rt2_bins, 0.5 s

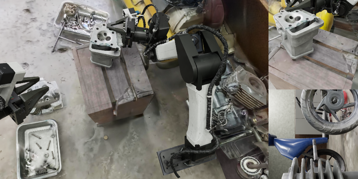R 500 -96 427, 33 95 -1, 1 -2 -100, 55. L 276 135 554, 47 -81 -36, -86 -51 2, 33. Camera 63 11 1022, 30 -21 -93, -26 -96 13

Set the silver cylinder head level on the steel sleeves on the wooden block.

0 128 126 118 125 131 124 215 128 128 128 128 128 128 166
